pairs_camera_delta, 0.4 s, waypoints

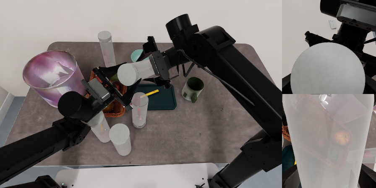R 5 -85 528, -71 20 67, -35 -93 -10, 62. L -31 -64 466, 74 -66 13, 67 74 -11, 64. Camera 700, 2 -53 -85

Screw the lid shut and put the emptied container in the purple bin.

R: position x=+0 y=+0 z=+0 rotation rx=+0.0 ry=+0.0 rz=+0.1 grip=-42 | L: position x=+1 y=-1 z=-3 rotation rx=+0.5 ry=-0.1 rz=+0.0 grip=-41
